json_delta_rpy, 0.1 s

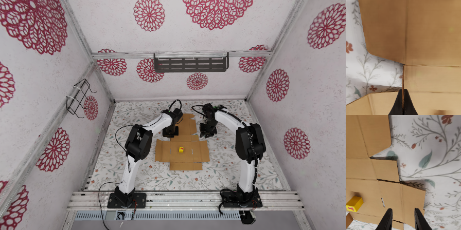R 354 -145 74, -6 21 -98, -6 -98 -20, 31. L 375 73 38, 7 3 -100, -1 -100 -3, 2. Camera -126 41 891, 63 1 -78, -1 -100 -2

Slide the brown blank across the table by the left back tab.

{"right": {"position": {"x": 0.5, "y": 0.0, "z": 0.0}, "rotation": {"roll": 0.1, "pitch": -0.3, "yaw": 0.0}, "grip": 0.35}, "left": {"position": {"x": 2.0, "y": -0.1, "z": 0.9}, "rotation": {"roll": 0.0, "pitch": -0.3, "yaw": 0.2}, "grip": 0.00}}
